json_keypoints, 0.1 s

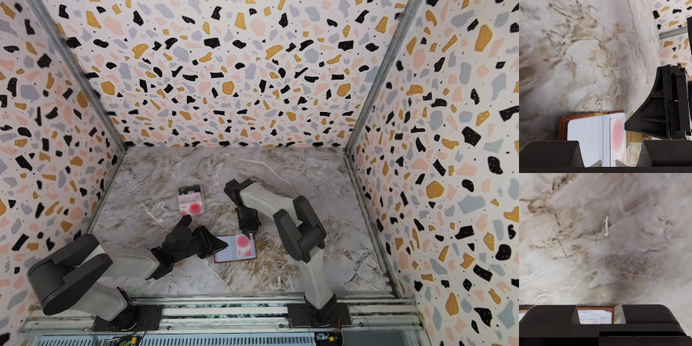R 259 -85 25, 1 -6 -100, 16 -99 6, 11. L 216 14 38, 55 -69 -47, 7 -53 85, 15. Camera -123 -90 870, 64 -3 -77, -2 -100 2
{"right": {"points": [258.1, -77.2, 144.6, 256.7, -69.5, 23.9, 261.5, -99.7, 25.8]}, "left": {"points": [150.7, 97.3, 95.1, 217.4, 5.1, 53.2, 215.0, 23.7, 23.3]}}

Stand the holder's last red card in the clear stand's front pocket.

{"right": {"points": [262.8, -59.4, 132.6, 259.5, -52.1, 11.9, 263.9, -82.6, 13.8]}, "left": {"points": [150.5, 97.4, 94.9, 217.2, 5.0, 53.4, 214.7, 24.0, 22.7]}}
